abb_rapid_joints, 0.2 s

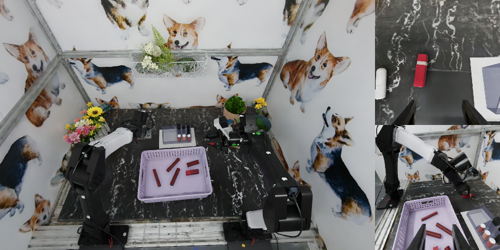R joints 0 79 64 -37 -80 -48, 286 -128 292, 8 98 -16, 99 -9 -5, 32. L joints -18 112 80 -23 -14 -16, 481 186 97, 61 6 -79, 5 -100 -3, 58. Camera -129 -44 889, 64 -2 -77, -3 -100 0
T_ROB_R: MoveAbsJ [0.0,78.6,64.2,-36.6,-79.6,-47.9], vmax, fine, tool0;
T_ROB_R: g_MoveTo 32.3;
T_ROB_L: MoveAbsJ [-18.4,111.6,80.1,-22.8,-14.2,-15.9], vmax, fine, tool0;
T_ROB_L: g_MoveTo 57.7;

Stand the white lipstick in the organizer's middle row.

T_ROB_R: g_MoveTo 32.0;
T_ROB_L: MoveAbsJ [-13.0,110.6,77.3,-23.2,-10.4,-13.0], vmax, fine, tool0;
T_ROB_L: g_MoveTo 58.0;
